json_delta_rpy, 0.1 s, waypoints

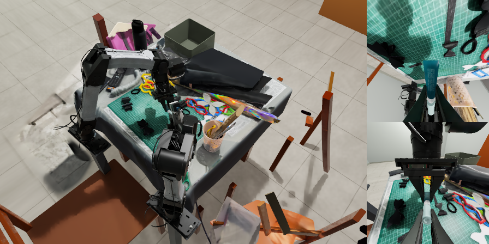R 282 0 123, 41 88 -24, 91 -42 -1, 15. L 305 49 103, -17 -34 -93, 90 -43 0, 17. Camera -228 -502 1060, 44 38 -81, 66 -75 0

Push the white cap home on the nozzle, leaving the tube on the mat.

{"right": {"position": {"x": -4.1, "y": 5.4, "z": -18.5}, "rotation": {"roll": -2.2, "pitch": 3.4, "yaw": 0.4}, "grip": 0.00}, "left": {"position": {"x": -10.6, "y": -22.8, "z": 16.3}, "rotation": {"roll": -6.5, "pitch": 1.9, "yaw": -1.6}, "grip": 0.15}}
